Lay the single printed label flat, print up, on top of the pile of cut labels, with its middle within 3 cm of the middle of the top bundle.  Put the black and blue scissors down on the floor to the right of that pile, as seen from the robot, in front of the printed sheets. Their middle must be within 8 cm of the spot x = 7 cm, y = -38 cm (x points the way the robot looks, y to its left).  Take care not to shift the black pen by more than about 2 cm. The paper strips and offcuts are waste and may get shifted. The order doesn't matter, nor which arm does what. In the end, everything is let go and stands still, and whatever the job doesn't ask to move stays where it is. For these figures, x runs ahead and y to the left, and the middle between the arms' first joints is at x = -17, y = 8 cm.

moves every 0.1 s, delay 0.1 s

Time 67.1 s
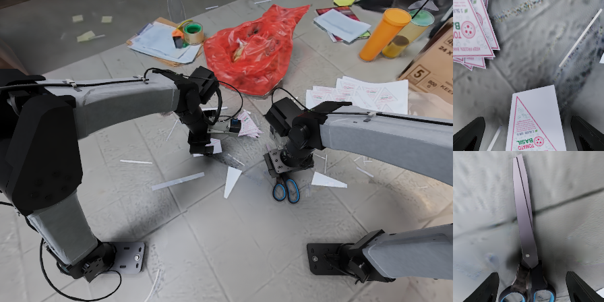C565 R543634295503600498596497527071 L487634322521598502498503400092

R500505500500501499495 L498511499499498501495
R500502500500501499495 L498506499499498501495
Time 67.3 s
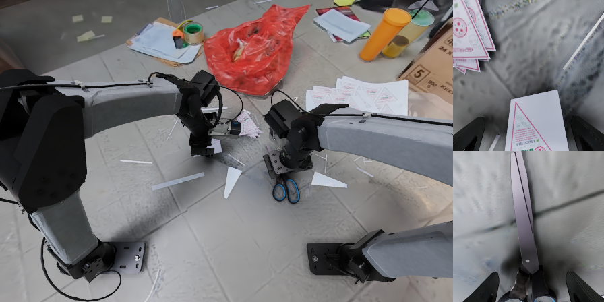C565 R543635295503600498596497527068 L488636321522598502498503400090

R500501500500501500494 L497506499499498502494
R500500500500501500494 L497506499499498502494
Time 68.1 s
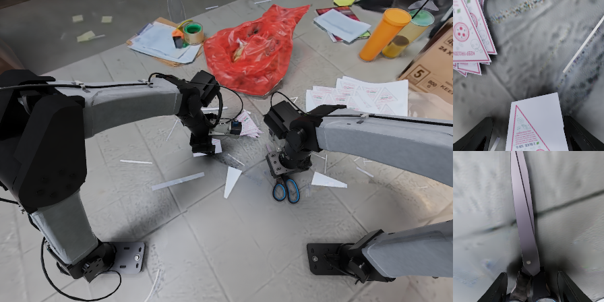C565 R543636295503600497596497526051 L488636322523597503499503400074

R500500501500500500494 L496506499499498503494
R500500501500500500494 L496506498499499503494
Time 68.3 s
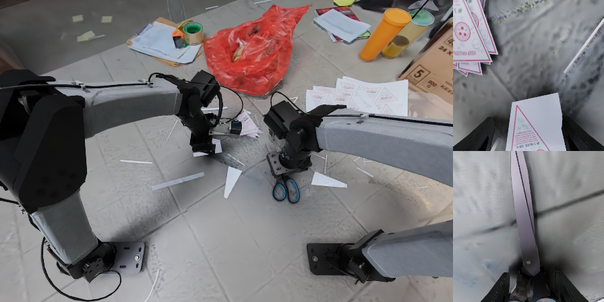C565 R543636295503600497596497526046 L488636322523597503500503400069

R500500501500500500494 L496506498499499503494
R500499501500500500494 L496505498499499503494
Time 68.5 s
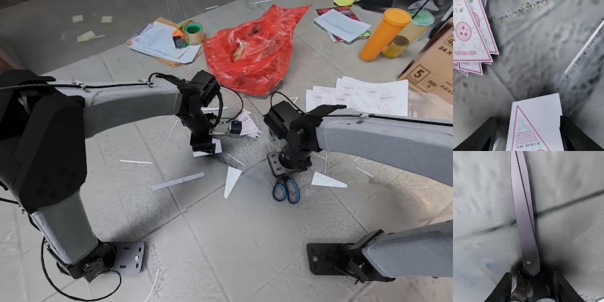C565 R543636295504600497596497526042 L488636322523597503500503400065

R500499501500500500494 L496506498499499503494
R500499501500500500494 L496505498499500502494
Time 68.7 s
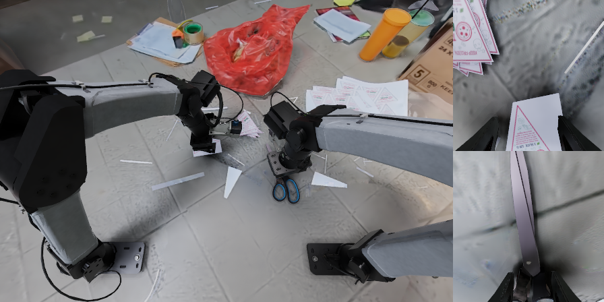C565 R543636295504600497596497526039 L488636322523597503500503400062

R500499501500500500494 L496505497499500502494
R500499501500500500494 L496505497499500502494
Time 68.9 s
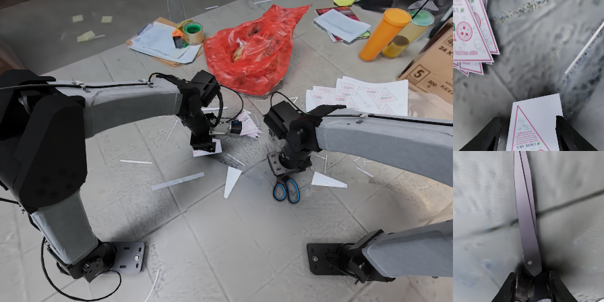C565 R543636295504600497596497526033 L488636322523597503500503400057

R500499501500500500494 L496505497498500502494
R500499501500500500495 L496505497498500502494
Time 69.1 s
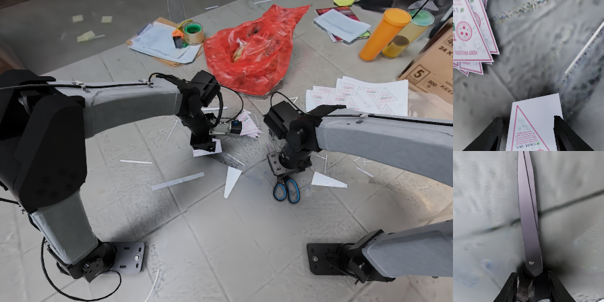C565 R543636295504600497596497526033 L488636322522597503500503400054

R500499501501500500495 L497505498499500502494
R500499501501500500507 L497505498499500502494
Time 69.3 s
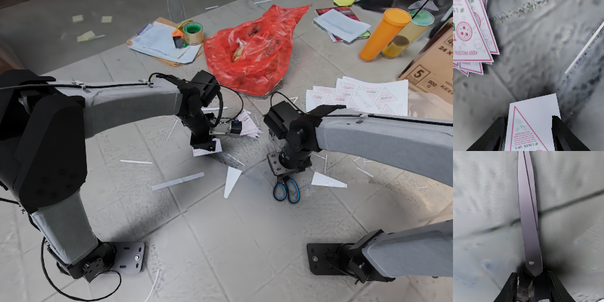C565 R543636295504600497596497526033 L488636322523597503500503400050

L497505498499500502494
L497505498499500502494
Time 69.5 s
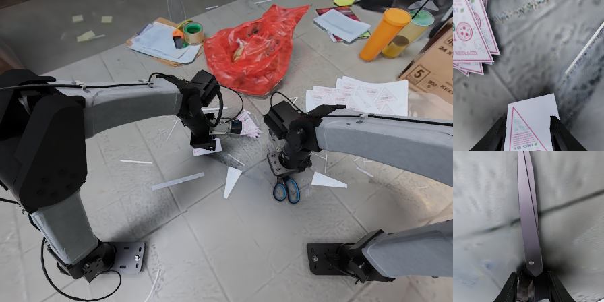C565 R543636295504600497596497526033 L488636322523597503500503400047

L497505498499500502495
L497505498499500502495
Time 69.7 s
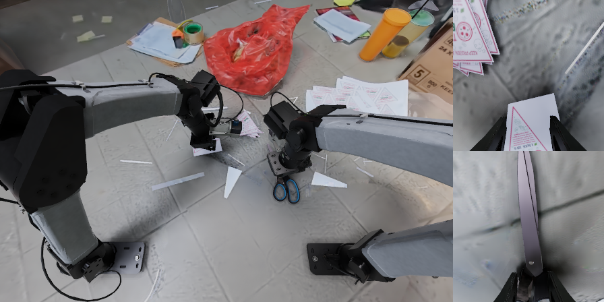C565 R543636295504600497596497526033 L488636322523597503500503400046

R500494501 L497496498499500502507
R500489501 L497488498
